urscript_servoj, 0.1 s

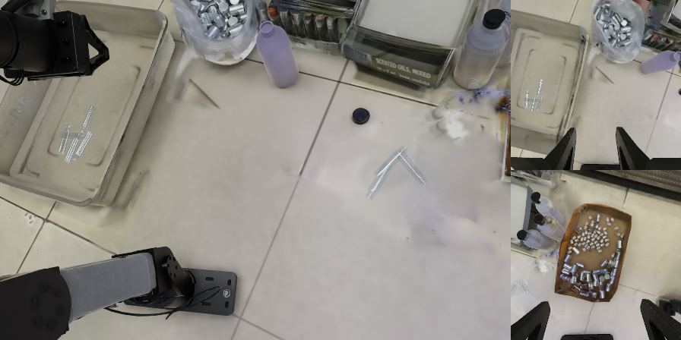R joints -12 76 98 -84 -6 -10, 271 -349 311, 47 0 -88, 0 -100 0, 92. L joints 12 77 95 -81 5 10, 279 356 294, 45 1 -89, 3 -100 1, 43. Camera -8 -12 696, 30 28 -91, 10 -96 -26
servoj([-0.2074, 1.3233, 1.7051, -1.4658, -0.1007, -0.1782]) # right
rq_move(0) # right
servoj([0.2178, 1.3439, 1.6528, -1.4211, 0.0931, 0.1697]) # left
rq_move(137) # left

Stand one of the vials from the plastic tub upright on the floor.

servoj([0.2786, 1.3069, 1.4770, -1.2819, -0.0425, -0.0608]) # left
rq_move(163) # left
